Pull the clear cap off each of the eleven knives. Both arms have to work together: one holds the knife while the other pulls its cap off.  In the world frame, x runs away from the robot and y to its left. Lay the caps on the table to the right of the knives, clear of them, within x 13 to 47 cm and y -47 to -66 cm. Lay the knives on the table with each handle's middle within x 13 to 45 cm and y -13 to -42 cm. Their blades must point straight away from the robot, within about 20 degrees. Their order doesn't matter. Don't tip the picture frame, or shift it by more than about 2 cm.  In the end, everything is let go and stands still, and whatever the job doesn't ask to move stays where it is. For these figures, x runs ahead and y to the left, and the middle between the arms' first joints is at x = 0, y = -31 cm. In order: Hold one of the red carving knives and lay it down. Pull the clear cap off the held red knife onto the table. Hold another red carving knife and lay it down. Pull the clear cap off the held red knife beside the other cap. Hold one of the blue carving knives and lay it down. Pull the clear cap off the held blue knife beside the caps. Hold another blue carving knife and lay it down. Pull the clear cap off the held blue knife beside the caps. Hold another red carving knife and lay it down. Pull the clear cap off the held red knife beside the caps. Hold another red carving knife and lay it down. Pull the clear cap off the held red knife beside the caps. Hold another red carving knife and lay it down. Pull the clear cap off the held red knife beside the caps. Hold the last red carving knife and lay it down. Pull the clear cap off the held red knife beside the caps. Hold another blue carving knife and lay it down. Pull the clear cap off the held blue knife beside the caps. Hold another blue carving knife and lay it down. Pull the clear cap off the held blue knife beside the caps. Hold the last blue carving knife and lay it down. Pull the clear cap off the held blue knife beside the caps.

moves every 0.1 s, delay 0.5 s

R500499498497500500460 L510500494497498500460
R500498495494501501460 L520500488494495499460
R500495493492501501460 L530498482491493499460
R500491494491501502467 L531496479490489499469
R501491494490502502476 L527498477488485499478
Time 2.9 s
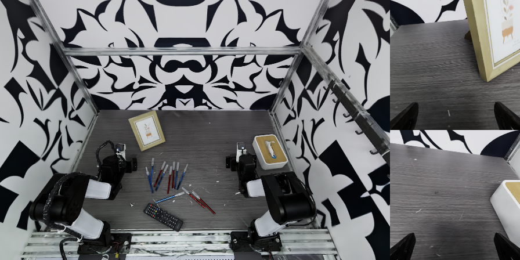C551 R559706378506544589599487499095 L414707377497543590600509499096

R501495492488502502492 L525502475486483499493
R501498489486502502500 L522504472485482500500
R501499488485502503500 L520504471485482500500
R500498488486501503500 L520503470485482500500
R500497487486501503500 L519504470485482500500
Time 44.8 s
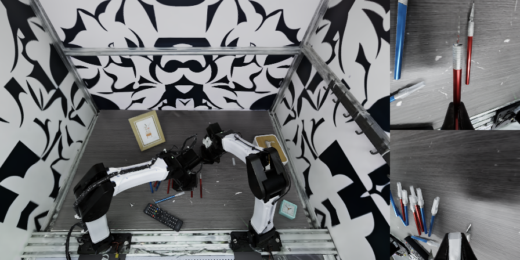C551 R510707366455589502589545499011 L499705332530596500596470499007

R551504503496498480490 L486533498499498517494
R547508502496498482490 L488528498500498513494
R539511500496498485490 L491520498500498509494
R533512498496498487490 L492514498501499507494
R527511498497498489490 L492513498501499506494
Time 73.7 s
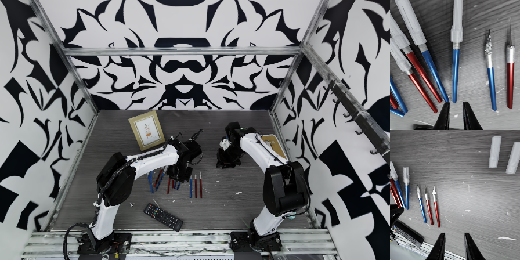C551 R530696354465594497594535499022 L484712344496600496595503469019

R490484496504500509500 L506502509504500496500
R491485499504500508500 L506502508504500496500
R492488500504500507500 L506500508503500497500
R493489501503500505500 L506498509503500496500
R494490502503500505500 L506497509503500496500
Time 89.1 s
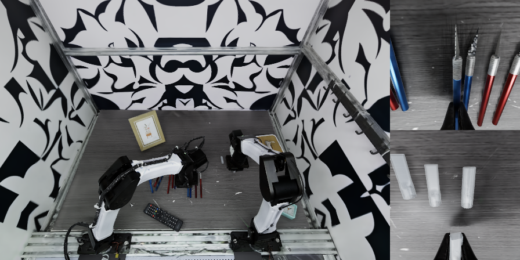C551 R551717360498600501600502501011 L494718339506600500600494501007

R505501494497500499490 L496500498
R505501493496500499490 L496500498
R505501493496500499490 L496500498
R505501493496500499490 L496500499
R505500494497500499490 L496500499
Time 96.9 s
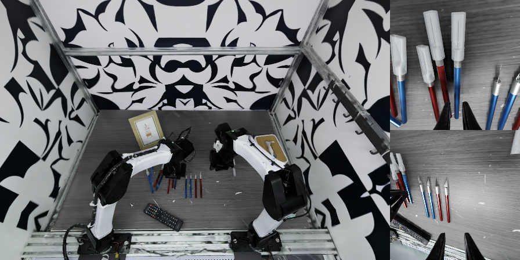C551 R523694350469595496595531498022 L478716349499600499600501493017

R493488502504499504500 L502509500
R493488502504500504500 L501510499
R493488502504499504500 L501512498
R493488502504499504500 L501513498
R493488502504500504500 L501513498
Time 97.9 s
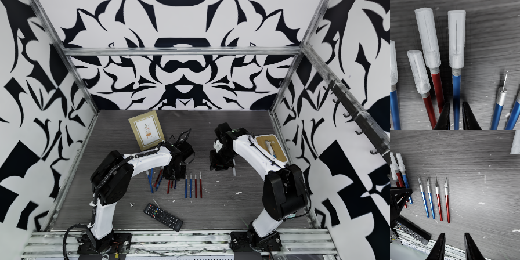C551 R523694350469595496595531498022 L478719349500600501600500492017

R493489502504499504500
R493490501503500504500
R494491501503500504500
R494491501503500504524 L501500501500500500483
R494491501503500503524 L501501501500500500483
R494492501503500503513 L501501500500500500494
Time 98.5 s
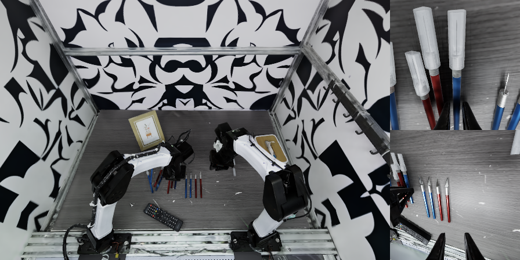C551 R522693350468595496595532499022 L478720349501600501600500492017

R494492502503500503500 L501500500500500500494
R494492502503499503500 L501501500500500500494
R495492502503499503500
R495492502503499503500
R494492502503500503500
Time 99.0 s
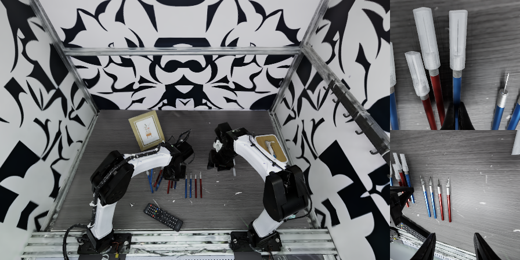C551 R522693350468595497595532499046 L478720349501600501600499492007

R494492502503500503500 L500492500
R495492502503500503500 L500483500
R494492502503499503500 L501468499499500499494
R495492502503499503500 L502455498
R494492502503500503500 L501452497499500497494
R495492502503500503500 L501462487497499491494
R495492502503500503500 L501476478496498485494
R485494501503500507500 L502488471495497480494
R476495501503500512500 L507494472495497477494
R462498499503500518500 L514494478497496474494
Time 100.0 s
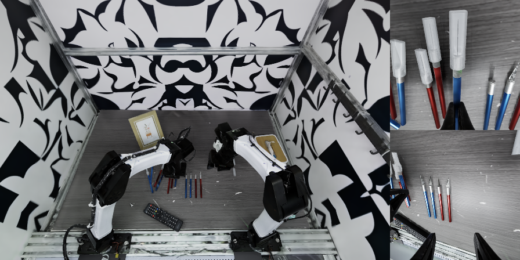C551 R522693350468595497595532499046 L479713350501600502600499492007

R453501497502500523500 L519493482499496473494
R460500498502500520500 L518492489500496478494
R456497501503500523500 L519491490500497478494
R453496503503501525500 L519491490500497477494
R457497501503500522500 L515493490500497480494
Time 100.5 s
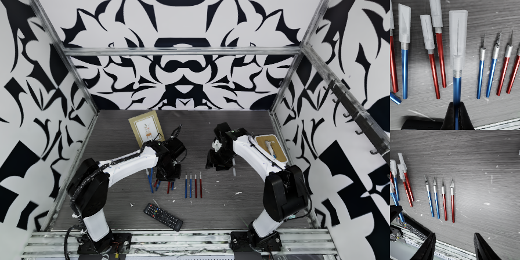C551 R519693350464593497593536499046 L477706340518598499598482495007

R454497501503500523500 L514491492500497482494
R451498503503500524500 L516489495501497482494
R452500502503500523500 L514491495500498484494
R456505503502500518500 L512492497500499488494
R462508505502500513500 L511492501500499491494
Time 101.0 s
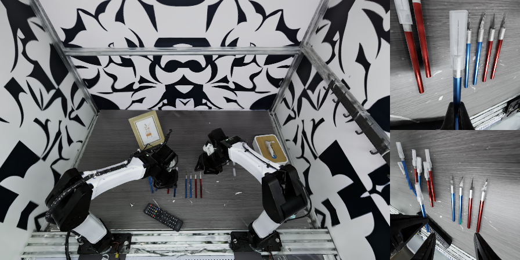C551 R506696348445583496583555498046 L480706333540592499592460499007

R468509506502500509500 L510492503500500493494
R474509504502500507500 L507494501500500495494
R479507502502500506500 L506495501500500496494
R485506501501500505500 L505495501500500496494
R488506501501500504500 L505495501500500496494
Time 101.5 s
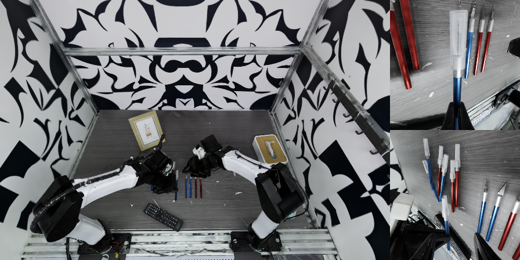C551 R491699347429571498571571498046 L482705330552585500585448501007

R489507501501500503500 L505495501500500496494
R489508500 L505495500500500496494
R488510499 L505495500500500496494
R489510500 L504496500500500497494
R491509500 L503497500
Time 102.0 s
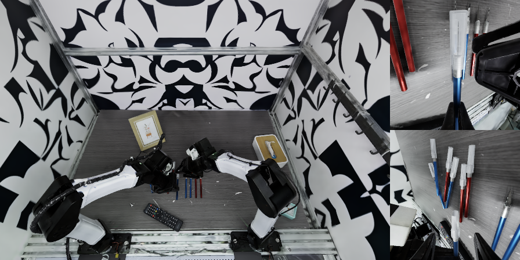C551 R484701348426567499567574498046 L482704330554584501584446501007

R494506501 L503497500
R496504501 L503497500
R496504500 L503497500
R497504500 L503497500
R497504500 L503497500
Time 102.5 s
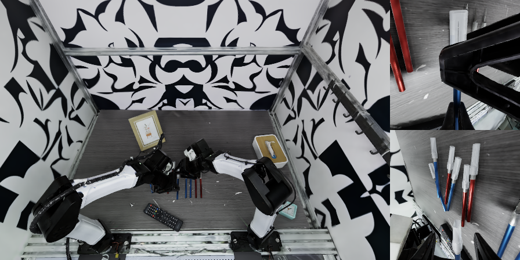C551 R481703348425566498566575498046 L483704331555584501584445501007

R497505500 L503497500
R497505500 L502498500
R497505500 L501499500
R497505499
R497505499
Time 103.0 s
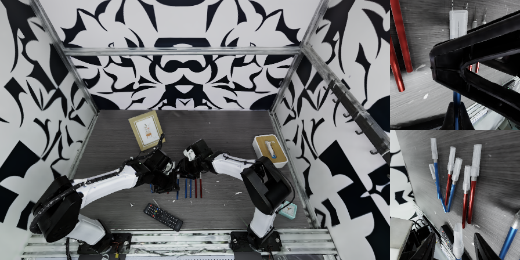C551 R480703348425566498566575498046 L483704331555583501583445502007

R497504499
R498503500
R498503500
R498503500
R498503500
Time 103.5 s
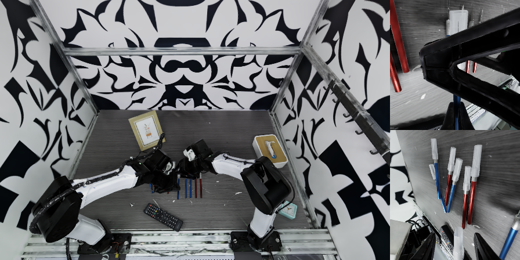C551 R480704348425566499566575498046 L484703331556583501583444501007

R498503500
R498503500
R498503500
R498503499
R499502499
R499502499
R499502499
R499502499
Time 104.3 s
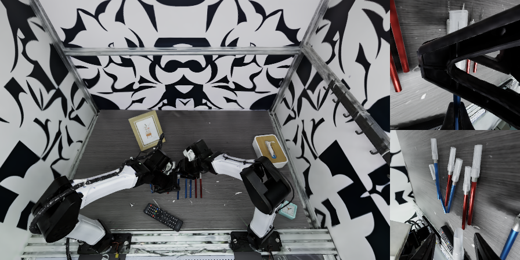C551 R480704349424565499565576499046 L484703330556583501583444501007

R499502499
R499502499
R500503499500500500460
R500503499500500500460 L501501500
R500502500500500500474
R499499500500500501490
R499499500500500501490
R499499500500500501490
